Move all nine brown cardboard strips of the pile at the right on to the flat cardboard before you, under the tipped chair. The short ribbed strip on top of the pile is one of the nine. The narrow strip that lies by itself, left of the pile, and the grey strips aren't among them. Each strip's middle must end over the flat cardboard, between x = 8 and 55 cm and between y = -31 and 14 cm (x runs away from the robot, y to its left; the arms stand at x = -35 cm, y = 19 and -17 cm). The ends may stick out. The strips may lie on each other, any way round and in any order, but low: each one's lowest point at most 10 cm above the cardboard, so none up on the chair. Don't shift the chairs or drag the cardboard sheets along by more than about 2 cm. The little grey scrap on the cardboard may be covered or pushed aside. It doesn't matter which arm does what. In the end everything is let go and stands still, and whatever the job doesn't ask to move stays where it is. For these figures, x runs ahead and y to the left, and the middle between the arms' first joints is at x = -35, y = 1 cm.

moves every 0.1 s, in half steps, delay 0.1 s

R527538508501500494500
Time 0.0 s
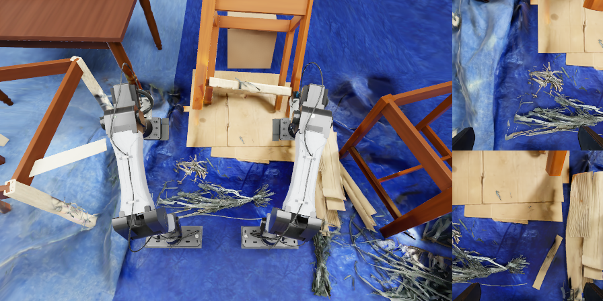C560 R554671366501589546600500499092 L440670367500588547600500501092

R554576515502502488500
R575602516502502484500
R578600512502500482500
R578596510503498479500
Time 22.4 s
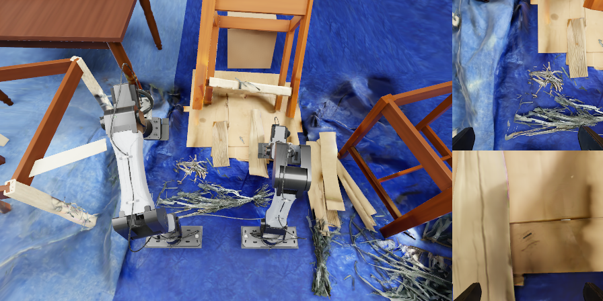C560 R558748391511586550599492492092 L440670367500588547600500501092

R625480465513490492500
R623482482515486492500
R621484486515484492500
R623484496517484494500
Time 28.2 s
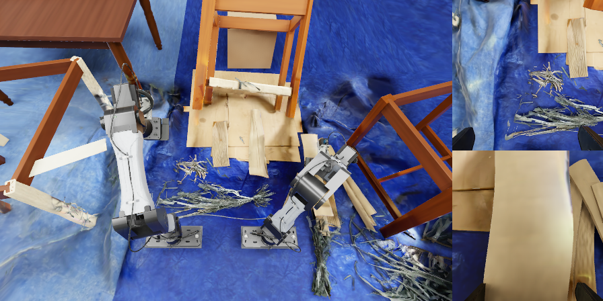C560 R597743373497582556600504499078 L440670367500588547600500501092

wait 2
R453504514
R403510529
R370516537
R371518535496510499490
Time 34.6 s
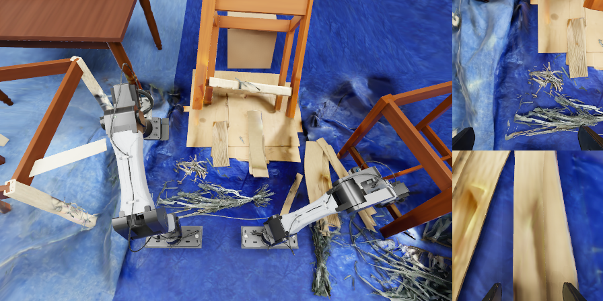C560 R638758348498586551596488525056 L440670367500588547600500501092

R492496503504498503500
R494498501
R496500499
hold
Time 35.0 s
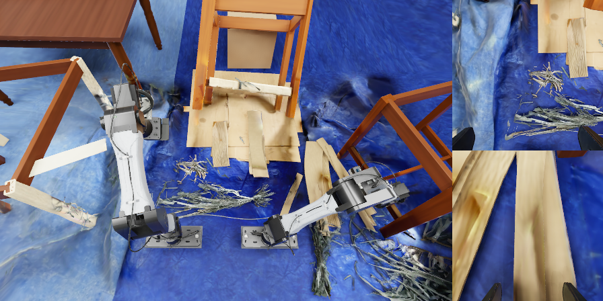C560 R638757349497584554596487526056 L440670367500588547600500501092

hold
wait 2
R502516500
R504532499
R502538500
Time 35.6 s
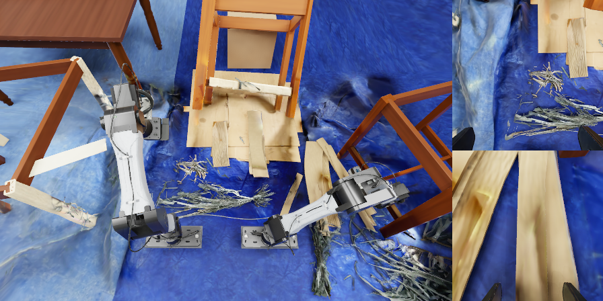C560 R637758349496584554596488526056 L440670367500588547600500501092

R504534499
R504518499
R504510499
R504508499
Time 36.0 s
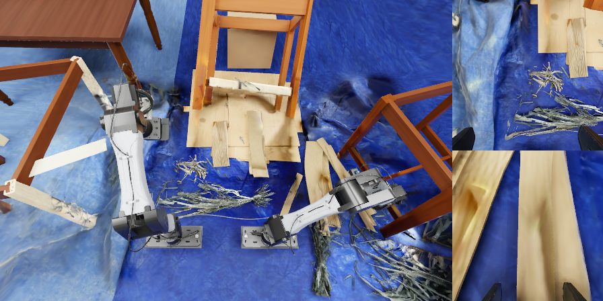C560 R637762349495584553596489526056 L440670367500588547600500501092

R504508499
R504508499
R504508499
R502508500500500498461
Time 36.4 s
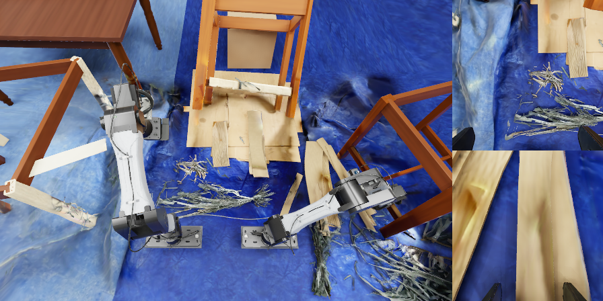C560 R638762349495584554596489526056 L440670367500588547600500501092

R500506498500500498461
R491510495496500503482
R489510495497500504484
R489510495497500504484
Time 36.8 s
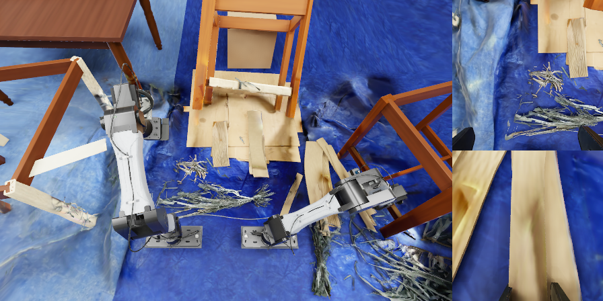C560 R639762350497584555596486526034 L440670367500588547600500501092

R491508495496500503484
R506468503503500494490
R520426512508500483490
R485406522508500485490
R448386531508500485490
R428388548506506487490
R416402564505510489490
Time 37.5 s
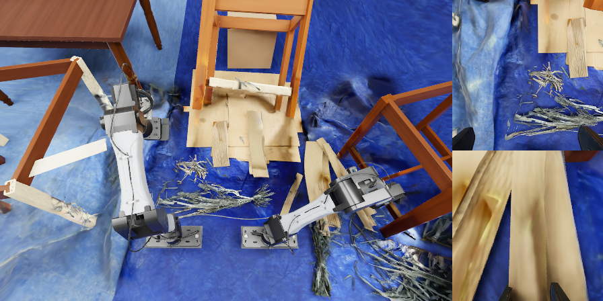C560 R633755350499584555595485526034 L440670367500588547600500501092

R408428571500520498490
R406446569499530504490
R408454569497536506490
R408456567497540508490
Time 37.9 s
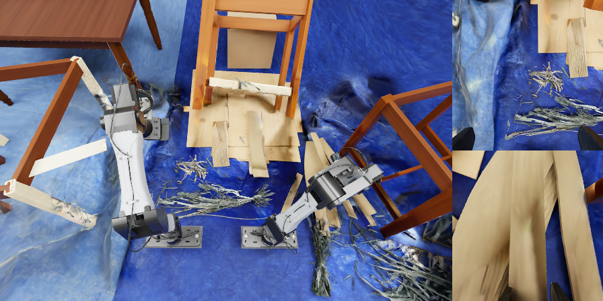C560 R615748361501585553596485522034 L440670367500588547600500501092

R412456566497540508490
R414456568499542506490
R452460547502534502490
R487462526506528499490
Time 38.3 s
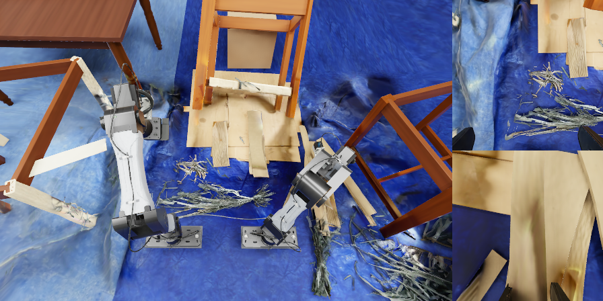C560 R597747371502588547599492511034 L440670367500588547600500501092

R513464510507520495490
R513464510509512493490
R512462513509506491490
R510462513511504490490
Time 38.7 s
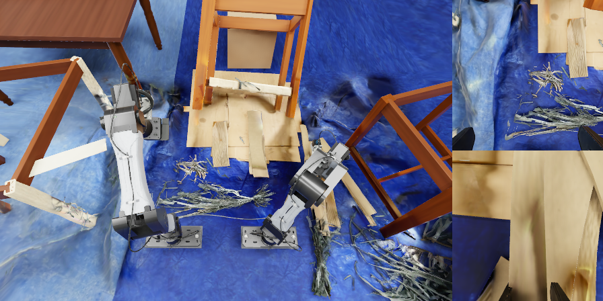C560 R596747371504589545600494502034 L440670367500588547600500501092

R510466511509504493490
R505480505505502495490
R500494502
hold
